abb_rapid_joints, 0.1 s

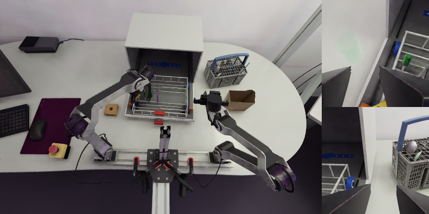R joints 29 52 22 5 29 13, 300 -232 192, 92 -7 -38, -7 -100 0, 30. L joints -37 90 73 -57 -39 -50, 330 180 207, 56 37 -74, 35 -92 -20, 35. Camera -188 14 920, 48 0 -88, 2 -100 1
T_ROB_R: MoveAbsJ [28.7,52.3,21.9,5.1,29.2,13.4], vmax, fine, tool0;
T_ROB_R: g_MoveTo 29.5;
T_ROB_L: MoveAbsJ [-37.1,90.0,73.1,-57.4,-38.7,-50.3], vmax, fine, tool0;
T_ROB_L: g_MoveTo 35.3;

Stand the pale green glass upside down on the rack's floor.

T_ROB_R: g_MoveTo 30.3;
T_ROB_L: MoveAbsJ [-31.1,88.1,68.1,-50.6,-35.7,-47.7], vmax, fine, tool0;
T_ROB_L: g_MoveTo 36.1;
